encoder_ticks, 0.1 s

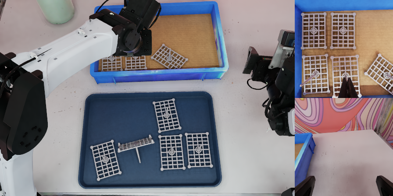R joints 2 98 26 54 8 4, 418 -313 103, 95 -11 -30, -12 -99 -2, 96. L joints -34 120 96 -40 -17 -30, 444 63 98, 51 0 -86, 0 -100 0, 3. Camera -2 1 725, 41 3 -91, 1 -100 -3
2076,3162,2341,2663,2139,2090,96,1664,3408,3138,1599,1858,1704,3

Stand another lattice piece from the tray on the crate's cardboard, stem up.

2076,3162,2341,2663,2139,2090,96,1665,3419,3129,1611,1856,1703,0
